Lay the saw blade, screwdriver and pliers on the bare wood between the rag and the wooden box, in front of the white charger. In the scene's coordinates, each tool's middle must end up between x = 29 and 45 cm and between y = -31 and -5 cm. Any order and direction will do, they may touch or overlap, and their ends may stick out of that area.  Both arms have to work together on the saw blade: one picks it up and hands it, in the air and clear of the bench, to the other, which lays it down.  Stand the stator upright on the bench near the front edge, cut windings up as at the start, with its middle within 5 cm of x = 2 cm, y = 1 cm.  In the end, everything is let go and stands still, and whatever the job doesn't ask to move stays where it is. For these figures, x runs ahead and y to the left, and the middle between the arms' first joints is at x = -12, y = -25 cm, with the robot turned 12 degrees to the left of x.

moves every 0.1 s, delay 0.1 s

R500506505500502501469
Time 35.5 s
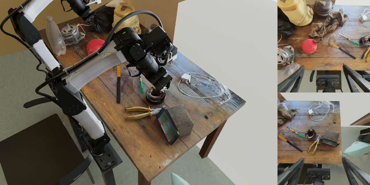C549 R521646395539587531560502420092 L440648505538588527560499420092

R499512510500504502469
R498520517501510505485
R498524521502516507500
R499527522502522509500
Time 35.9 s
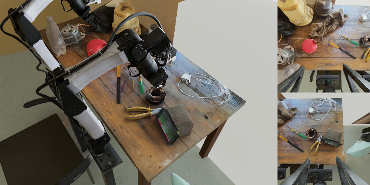C549 R520651400536588530558504419061 L440648505538588527560499420092

R500530523502526510500
R501533523501529510500
R501532522501531510500
R501532522501531509500
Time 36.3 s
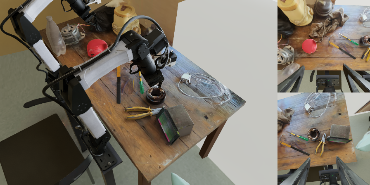C549 R519661408531592524540510409061 L440648505538588527560499420092

R501532522501532508500
R500532522500531507500
R501532522500531506500
R501532522500531505500
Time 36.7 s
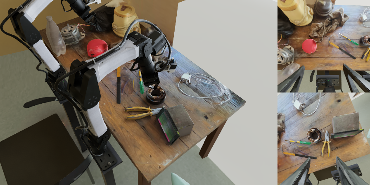C549 R518673418526596514510512401061 L440649505538588527560499420092

R501533521499532505500
R500534521499532505500
R501534521499531504500
R502530520499531502500
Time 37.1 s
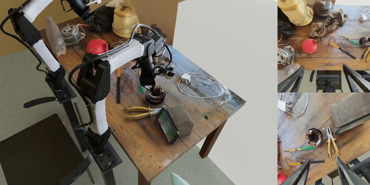C549 R517684424521598505485509401061 L440649505538588527560499420092

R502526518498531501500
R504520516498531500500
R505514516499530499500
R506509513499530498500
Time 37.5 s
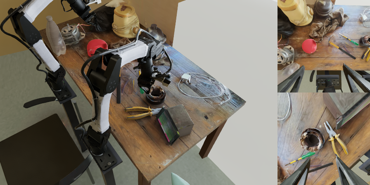C549 R516695429515599495458502409061 L440649505538588527560499420092

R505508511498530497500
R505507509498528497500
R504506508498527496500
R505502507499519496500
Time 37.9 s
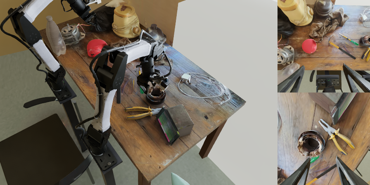C549 R516699431511599488435498424061 L440649505538588527560499420092

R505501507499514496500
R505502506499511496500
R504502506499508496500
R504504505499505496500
